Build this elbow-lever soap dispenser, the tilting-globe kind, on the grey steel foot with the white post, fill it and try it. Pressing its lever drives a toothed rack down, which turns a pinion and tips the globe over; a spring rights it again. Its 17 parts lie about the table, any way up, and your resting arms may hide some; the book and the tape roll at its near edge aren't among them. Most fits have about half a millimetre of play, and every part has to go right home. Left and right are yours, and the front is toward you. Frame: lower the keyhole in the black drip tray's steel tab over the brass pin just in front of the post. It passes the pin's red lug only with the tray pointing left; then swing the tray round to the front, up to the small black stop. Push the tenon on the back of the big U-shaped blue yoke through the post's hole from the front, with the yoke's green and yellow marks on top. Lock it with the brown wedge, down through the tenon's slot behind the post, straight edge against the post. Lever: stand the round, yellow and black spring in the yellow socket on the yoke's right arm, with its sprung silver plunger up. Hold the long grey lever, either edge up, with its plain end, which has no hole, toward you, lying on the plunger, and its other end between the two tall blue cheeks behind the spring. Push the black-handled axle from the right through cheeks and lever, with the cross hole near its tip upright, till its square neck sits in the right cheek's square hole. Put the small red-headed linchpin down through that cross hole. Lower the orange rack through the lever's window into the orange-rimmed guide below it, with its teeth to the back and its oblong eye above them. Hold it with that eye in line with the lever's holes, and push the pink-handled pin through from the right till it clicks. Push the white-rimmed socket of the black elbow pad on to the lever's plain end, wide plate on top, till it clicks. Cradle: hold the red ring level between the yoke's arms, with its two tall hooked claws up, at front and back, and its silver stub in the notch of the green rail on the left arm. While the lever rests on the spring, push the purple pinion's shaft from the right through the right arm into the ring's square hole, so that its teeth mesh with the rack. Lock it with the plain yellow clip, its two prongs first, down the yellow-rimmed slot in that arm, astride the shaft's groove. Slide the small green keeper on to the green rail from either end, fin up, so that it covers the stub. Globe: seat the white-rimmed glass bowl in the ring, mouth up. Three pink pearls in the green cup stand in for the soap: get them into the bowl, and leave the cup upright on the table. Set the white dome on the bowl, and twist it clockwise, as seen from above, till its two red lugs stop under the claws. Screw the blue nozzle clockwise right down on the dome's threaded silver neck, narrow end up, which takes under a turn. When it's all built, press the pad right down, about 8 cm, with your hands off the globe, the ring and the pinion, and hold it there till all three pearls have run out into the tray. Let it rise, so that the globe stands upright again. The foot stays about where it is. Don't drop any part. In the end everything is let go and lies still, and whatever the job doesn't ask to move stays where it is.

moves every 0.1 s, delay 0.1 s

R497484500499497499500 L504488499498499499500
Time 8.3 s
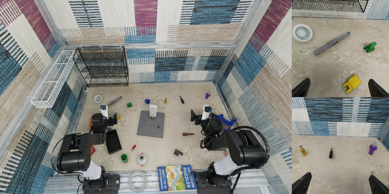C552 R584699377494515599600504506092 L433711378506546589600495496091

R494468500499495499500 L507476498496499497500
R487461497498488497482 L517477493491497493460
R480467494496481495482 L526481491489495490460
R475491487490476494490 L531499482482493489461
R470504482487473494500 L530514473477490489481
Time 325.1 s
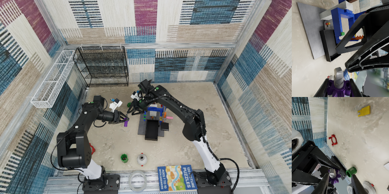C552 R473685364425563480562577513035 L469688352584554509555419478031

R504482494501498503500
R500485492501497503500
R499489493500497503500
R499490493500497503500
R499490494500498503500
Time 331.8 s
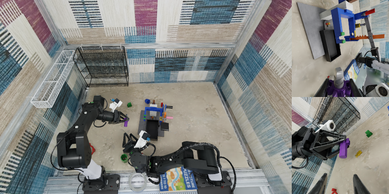C552 R471687332462506592557580519041 L469688352584554509555419478031

R498505506500503501500
R498505505
R499506505
R499506505
R500505504
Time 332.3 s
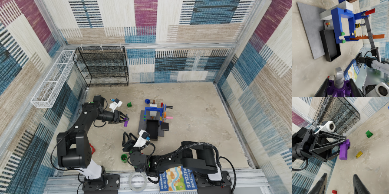C552 R470687332462505592556581518041 L469688352584554509555419478031

R501502504
R502499503
R502499502
hold
hold
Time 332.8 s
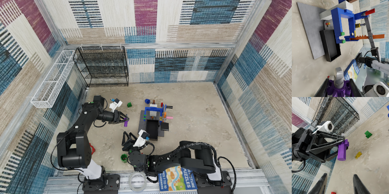C552 R470688333464505593556581517041 L469688352584554509555419478031

hold
hold
hold
R497501507502503500508
R494501514503506501508
R492502519504509501500
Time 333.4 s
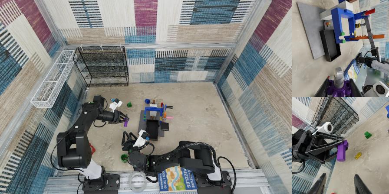C552 R469689335467504594555582516048 L469688352584554509555419478031

R494500520505510500500
R497497514504508499500
R500495507503505499500
R501495502
R500496505
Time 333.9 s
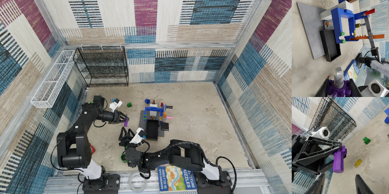C552 R468689341476500597556582514048 L469688352584554509555419478031

R498498508
R496499509
R497501507501499497500
R495501505501498497500
R494502505501497497500
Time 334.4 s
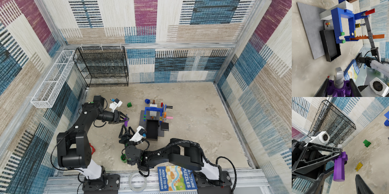C552 R468688344479499598555582513048 L469688352584554509555419478031

R493501506500497497500
R493500506500497497500
R494500504500497497500
R494502501500496497500
R494503499500496497500
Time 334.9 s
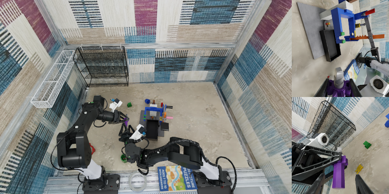C552 R468688346479499598555583513048 L469688352584554509555419478031

R494503498500496497500
R494503499500497497500
R495503498500497497500
R496503499500497497500
R497502499500498497500
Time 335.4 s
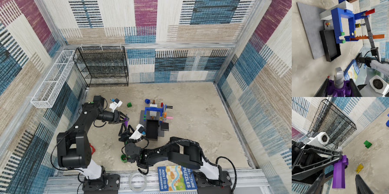C552 R467688346477499597556582514048 L469688352584554509555419478031

R498501500
hold
hold
hold
hold
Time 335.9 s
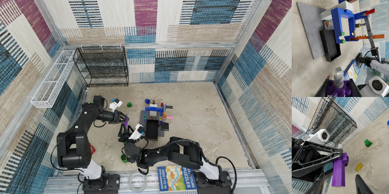C552 R467689346476500597557581514048 L469688352584554509555419478030

R501498500500500501460
R501499500500500501460
R501499500500500501472
R501500500500501500483
R501500500500501500483
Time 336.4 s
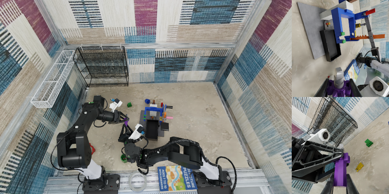C552 R466689346475500597557581515018 L469688352583554509555419477031

R501500500500501500483
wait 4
L500500500500500500525
L500500500500500500525
L500500500500500500522
hold
hold
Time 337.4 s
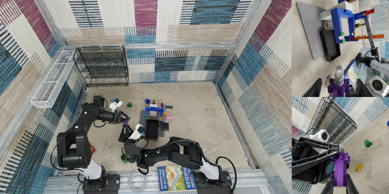C552 R467689346477500597557581514018 L469688352584554509554419477054

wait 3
L491495499
L482490498
L475485498
L471483499500500501500
L481491497
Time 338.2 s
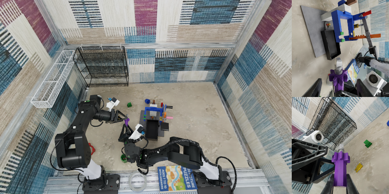C552 R467689346477500597557581514018 L464684352583554511555420476054

L491499495497502500500
L498505495496502500500
L498505499497501500500
L497505501
L497505501
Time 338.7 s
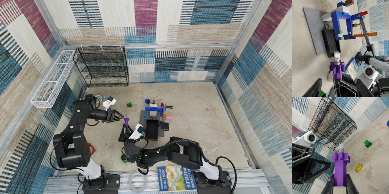C552 R467689346477500597557581514018 L462682351583554510555420475054

L497504502
L498502502
L499500501
L499500501
hold
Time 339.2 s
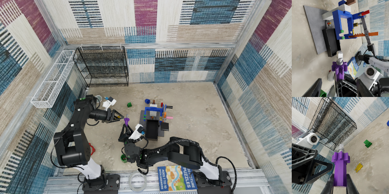C552 R467689346477500597557581514018 L461682351584554509555420477054

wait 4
R503500486
R506500471
R507500468
R509492461
R512479462
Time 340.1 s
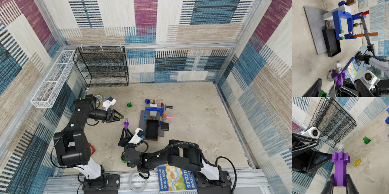C552 R466691339474500597559579515018 L461682351584554509555420477054

R514474469501502503490
R512458477501502505490
R509449484500503505490
R508449490500503504490
R505445492500502502490
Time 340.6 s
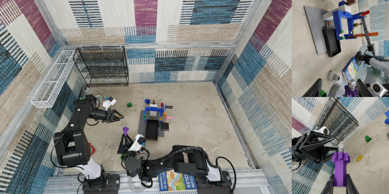C552 R467682329475499597558580516018 L461682351583554509555420477054

R504445494
R504448495
R504450505501500493490
R504452513502499486490
R505461516502499485490
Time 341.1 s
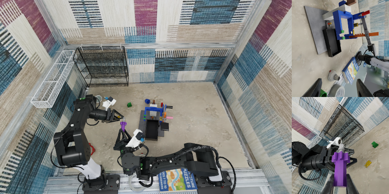C552 R466666329475499597558580516018 L461682351583554509555420477054

R506468523503497481490
R505475528503496478490
R505479530503494474490
R505479531503493474490
R507480530502492474490
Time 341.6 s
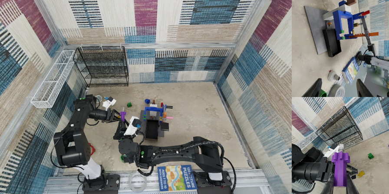C552 R467659342473504596579559520018 L461682351583554509555420477054

R507481528502491475490
R509484528501491475490
R510486527501491475490
R513487526501490475490
R514488525501490476490
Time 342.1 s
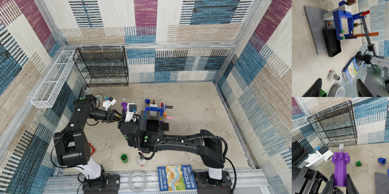C552 R470660356469514594592528526018 L461682351583554509555420477054

R516488524500489477490
R517487524500489478490
R519487523499489478490
R521488522499488479490
R523489520499487479490
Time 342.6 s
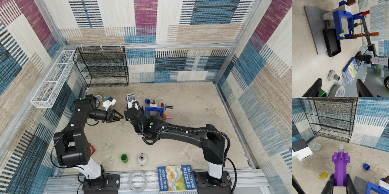C552 R476664369467529590593498536018 L461682351583554509555420477054

R525490519498487480490
R526490518498486481490
R527490516497485482490
R529491514497484482490
R530491512496484482490
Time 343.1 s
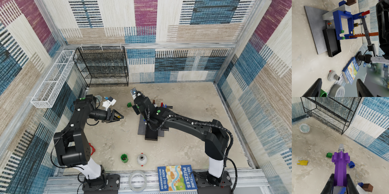C552 R485669379466544583584476548018 L461682351583554509555420477054

R532491510496482483490
R533492508495482484490
R536494505494480485490
R537494502493479486490
R524488496496484492490
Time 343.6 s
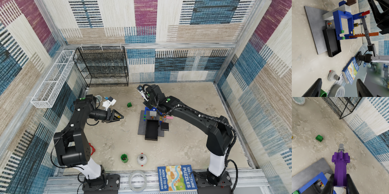C552 R502676388465564569563462567018 L461682351583554509555420477054

R524487493496483494490
R527487492495481494490
R522484492497484497490
R530483493496484498490
R532485489495482498490
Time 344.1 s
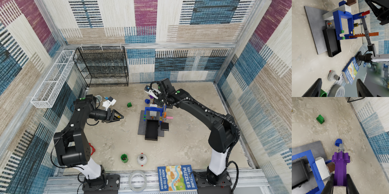C552 R513680390463574557549463579018 L461682351583554509555420477054

R522484487496483499490
R525483485496482501490
R530484482495480502490
R522483482496483503490
R526481480496483505490
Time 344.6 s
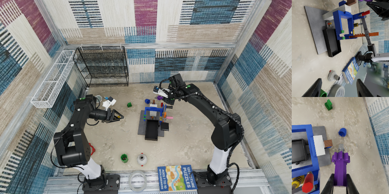C552 R528682390457581541531471590018 L461683351583554509555420477054

R527480476495481506490
R519480476496483506490
R523478474497483509490
R525478470496481512490
R517479471497484511490
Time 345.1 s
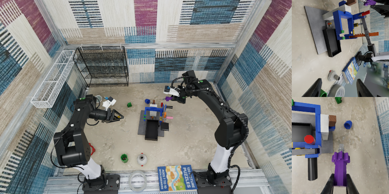C552 R538681387449581529518477596018 L461683351583554509555420477054

R520476469497485515490
R521472467498484518490
R514472468499485517490
R518469468500487520490
R518466466502488524490
